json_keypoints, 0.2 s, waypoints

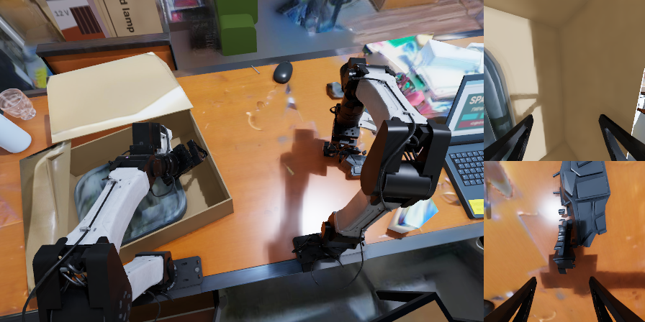R 284 -332 102, -4 -13 -99, -92 40 -2, 77. L 283 114 94, 35 -48 -80, 16 -81 56, 93. Camera -60 32 783, 42 -8 -90, -18 -98 0
{"right": {"points": [288.0, -316.7, 221.0, 328.2, -351.8, 103.0, 239.1, -312.6, 101.1]}, "left": {"points": [240.0, 172.5, 189.6, 291.7, 68.4, 125.5, 273.4, 160.3, 61.8]}}

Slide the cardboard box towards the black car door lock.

{"right": {"points": [287.0, -316.2, 221.0, 326.2, -351.3, 102.9, 238.2, -312.3, 101.4]}, "left": {"points": [244.0, 157.5, 190.8, 294.9, 50.9, 129.9, 278.6, 142.7, 63.3]}}
